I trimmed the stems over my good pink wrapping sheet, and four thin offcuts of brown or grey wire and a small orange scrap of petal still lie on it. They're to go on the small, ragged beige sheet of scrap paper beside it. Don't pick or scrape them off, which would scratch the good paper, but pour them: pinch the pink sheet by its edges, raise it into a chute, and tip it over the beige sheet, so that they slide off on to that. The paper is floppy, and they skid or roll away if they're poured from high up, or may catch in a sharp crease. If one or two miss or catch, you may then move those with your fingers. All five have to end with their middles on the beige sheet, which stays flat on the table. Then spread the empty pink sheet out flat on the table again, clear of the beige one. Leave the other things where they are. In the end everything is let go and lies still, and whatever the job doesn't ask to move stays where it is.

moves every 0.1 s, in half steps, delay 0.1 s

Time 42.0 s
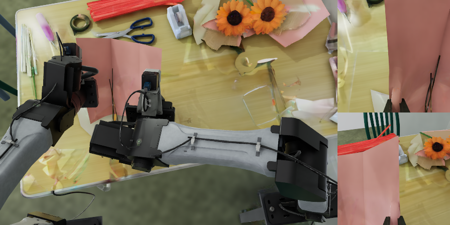C569 R490665328511538592599498489008 L441681338495575566600504504008

R497492497505502507500 L498496496
R497492497503502505500 L498496496
R497492497505502504500 L498496496
R496492499 L497496497
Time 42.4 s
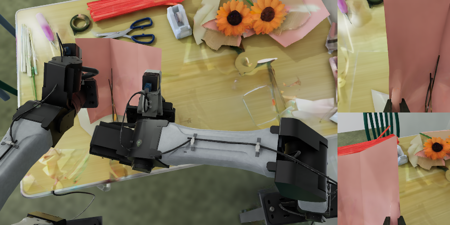C569 R490665328511537592599499488008 L441681338494574567600504504008

R496494502
R496496502
R497496500
R497496500
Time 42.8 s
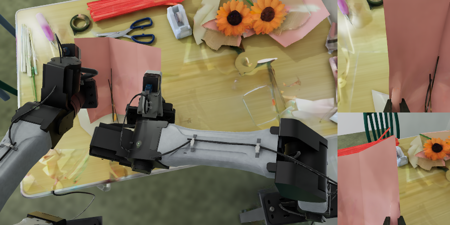C569 R490665328511536593599501488008 L441681338494574567600504504008

R496496502
R496498502
R496500502
hold
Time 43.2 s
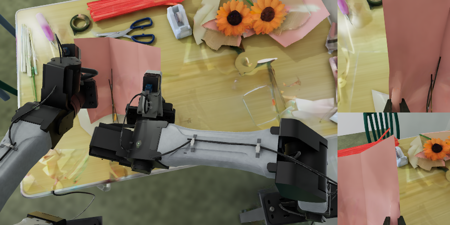C569 R490664328511536593599501488008 L441681338494574567600504504008

hold
hold
hold
hold
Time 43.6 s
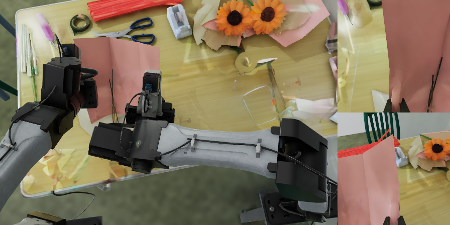C569 R490664328511536593599502488008 L441681338494574567600504504008

R500502503 L499500502501500498500
R500500503504500498500 L500498503503500500500
R500498506 L502494507506500500500
R502500510507500498500 L502492513
R510502513508498496500 L505494515507500501500
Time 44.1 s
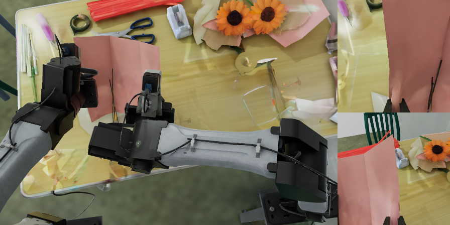C569 R489663328511535593599503488008 L441680338495572569600503504008

R518506516508498494500 L510496522508500499500
R537510518510500488500 L518500526510500501500
R545500525512500489500 L525508529509500502500
R549496539505500488500 L529514540
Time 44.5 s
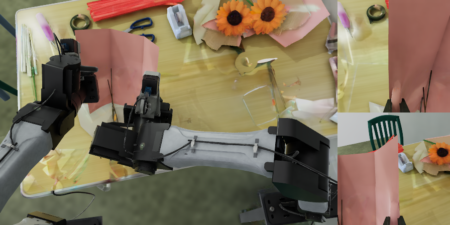C569 R488664330509528596599508489008 L443677342495567574600502504008

R551498548499498483500 L527518549
R549500557496498483500 L526508562
R547500559494498482500 L530492570
R545500559494496482500 L530492570
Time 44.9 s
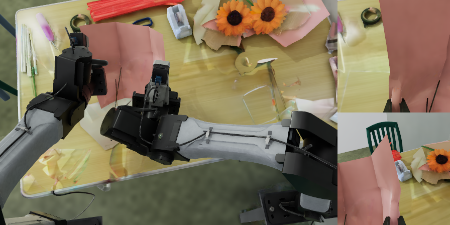C569 R493664338510525596599509487008 L446680349495567574600502505008

R541500556493494486500 L531496568
R540500558490494487500 L531498571
R538498561489494488500 L533500573496502502500
R533494570484492491500 L532498577487502502500
